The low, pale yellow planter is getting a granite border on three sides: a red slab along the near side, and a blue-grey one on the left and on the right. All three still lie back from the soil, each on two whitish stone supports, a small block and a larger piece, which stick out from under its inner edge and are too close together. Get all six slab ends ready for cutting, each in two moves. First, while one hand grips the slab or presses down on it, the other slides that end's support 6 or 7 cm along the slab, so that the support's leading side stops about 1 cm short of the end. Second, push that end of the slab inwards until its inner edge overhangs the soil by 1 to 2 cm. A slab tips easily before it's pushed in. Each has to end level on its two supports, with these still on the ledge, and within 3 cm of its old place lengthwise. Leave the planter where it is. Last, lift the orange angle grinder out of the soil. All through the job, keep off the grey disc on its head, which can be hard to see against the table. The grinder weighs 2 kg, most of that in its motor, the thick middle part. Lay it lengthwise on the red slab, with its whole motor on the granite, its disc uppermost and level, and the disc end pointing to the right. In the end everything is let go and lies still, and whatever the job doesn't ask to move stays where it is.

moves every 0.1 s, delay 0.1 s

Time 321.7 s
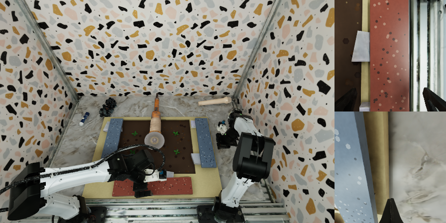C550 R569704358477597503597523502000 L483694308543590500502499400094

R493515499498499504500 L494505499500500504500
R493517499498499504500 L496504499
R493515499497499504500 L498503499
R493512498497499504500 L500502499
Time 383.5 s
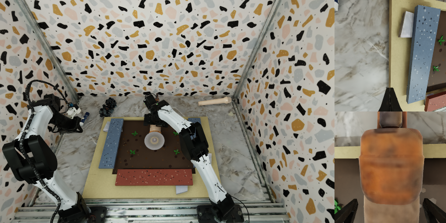C550 R481707398487594530599514502093 L387681369526595519596473501000

R501498501 L495501500
R500496501 L497501501
R500497500 L499502499
R500497500 L500502499
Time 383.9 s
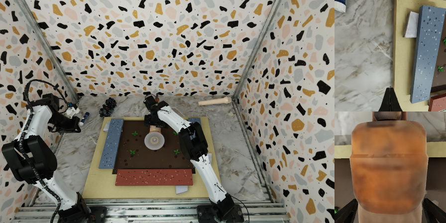C550 R481707398487594531599514501093 L386681369524595519597476500000

R501497500 L501502499
R500497500 L501502500
R500497500 L501502500
R500497500 L501502500
R500497500 L501502500
R500497500 L501502500
R500497500 L501502500
R500497500 L501502500
R500497500
R500497500
R500497500
R500497500
R499497501
R499497501501500501460
R499497501501500501460
R499498501501500501460
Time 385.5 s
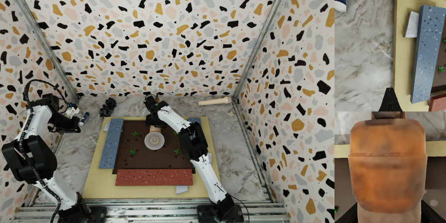C550 R481707398487594530599514501069 L386681369524595519597476501000

R500498501501500500460
R500498501501500500460
R500498501501500500460
R498488504503500502490
